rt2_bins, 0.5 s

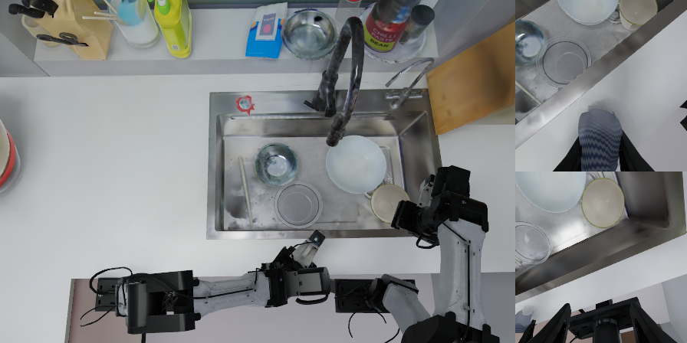R 171 -371 319, -1 0 -100, -40 -92 0, 65. L 96 -119 232, 35 -35 -87, -62 -78 6, 35. Camera 72 0 1239, 25 0 -97, 1 -100 0

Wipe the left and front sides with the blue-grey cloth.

0 128 128 128 128 128 128 77 128 118 133 129 127 134 92
